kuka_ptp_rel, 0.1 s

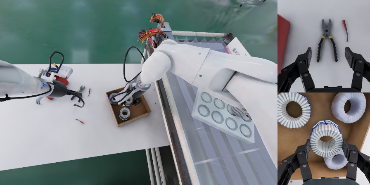R joints 96 -76 -87 64 67 65 -158, 450 -75 62, 15 14 -98, 86 47 20, 62. L joints -102 50 121 -78 126 28 -140, 494 229 63, 39 -13 -91, -33 -95 0, 66. Camera 147 -4 717, 46 -18 -87, -9 -98 15

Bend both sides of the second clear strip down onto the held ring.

R: PTP_REL {A1 -0.34, A2 -0.13, A3 -0.04, A4 -0.52, A5 -0.19, A6 -0.59, A7 -0.25}
R: GRIP(44.5)
L: GRIP(65.7)
